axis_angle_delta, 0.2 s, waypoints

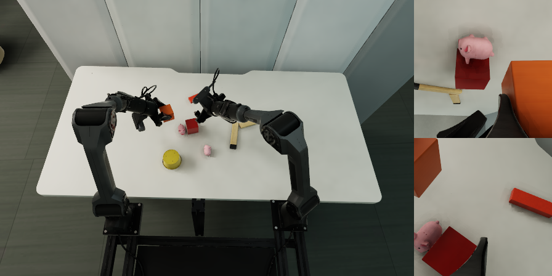R 444 10 110, 59 40 -71, 70 -69 19, 79. L 418 170 105, 27 -64 -72, 93 37 1, 50. Camera -189 25 1021, 47 -3 -88, -2 -100 2

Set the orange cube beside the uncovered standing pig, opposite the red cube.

right position: -0.2 -2.9 -1.6; rotation: -0.02 -0.43 0.90 12.3; gripper: 7.8
left position: -3.3 -0.6 -0.9; rotation: 0.00 0.06 -1.00 6.8; gripper: 3.7
